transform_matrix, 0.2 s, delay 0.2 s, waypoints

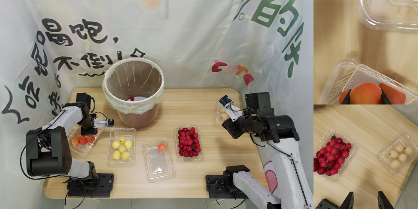R 189 -267 244, 47 18 -86, 56 -82 14, 34. L 239 335 47, 11 1 -99, -99 -10 -11, 34. Camera -152 21 898, 54 0 -84, 1 -100 1
right matrix: 0.682 0.557 0.473 0.189 0.546 -0.819 0.178 -0.267 0.487 0.137 -0.863 0.244; gripper: 0.034
left matrix: 0.096 -0.989 0.108 0.239 -0.995 -0.096 0.007 0.335 0.004 -0.109 -0.994 0.047; gripper: 0.034

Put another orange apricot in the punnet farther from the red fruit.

right matrix: 0.677 0.555 0.484 0.189 0.543 -0.820 0.180 -0.267 0.497 0.141 -0.856 0.244
left matrix: 0.104 -0.986 0.132 0.243 -0.995 -0.103 0.014 0.335 0.000 -0.132 -0.991 0.034; gripper: 0.042
